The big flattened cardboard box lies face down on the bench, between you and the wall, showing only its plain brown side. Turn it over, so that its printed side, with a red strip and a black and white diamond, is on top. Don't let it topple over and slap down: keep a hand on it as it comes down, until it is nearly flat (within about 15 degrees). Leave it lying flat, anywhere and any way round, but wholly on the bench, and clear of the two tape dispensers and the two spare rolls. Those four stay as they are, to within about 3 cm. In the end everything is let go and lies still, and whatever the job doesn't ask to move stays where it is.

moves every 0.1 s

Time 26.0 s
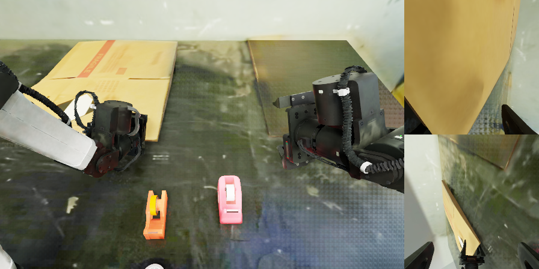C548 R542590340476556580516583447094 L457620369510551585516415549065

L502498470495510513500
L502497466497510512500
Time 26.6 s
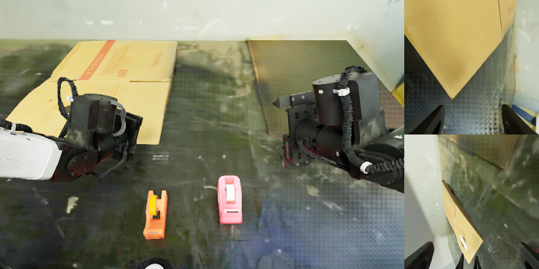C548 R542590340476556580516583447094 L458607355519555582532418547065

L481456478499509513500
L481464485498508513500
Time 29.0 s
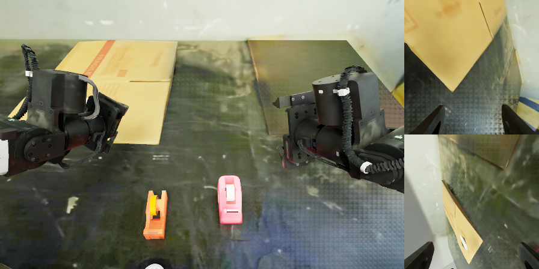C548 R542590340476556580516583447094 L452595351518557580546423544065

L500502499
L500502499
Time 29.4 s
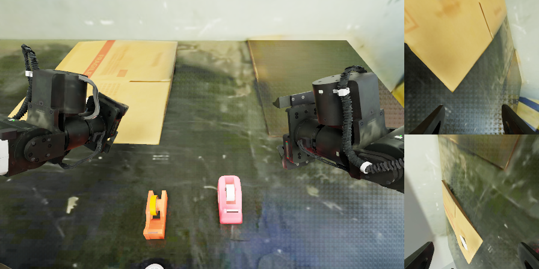C548 R542590340476556580516583447094 L452595351518557580546423544065

L499502499
L500502499
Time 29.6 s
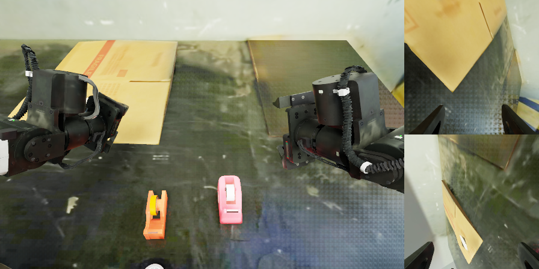C548 R542590340476556580516583447094 L452595351518557580546423544065

L500502499
L500502499
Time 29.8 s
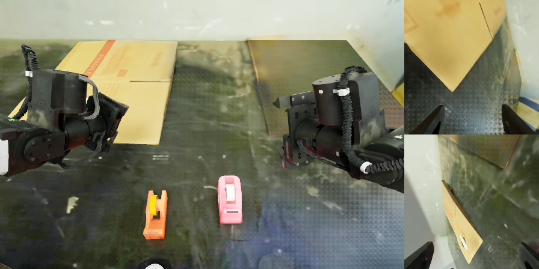C548 R542590340476556580516583447094 L452595351518557580546423544065

L500502499
L501502499
done
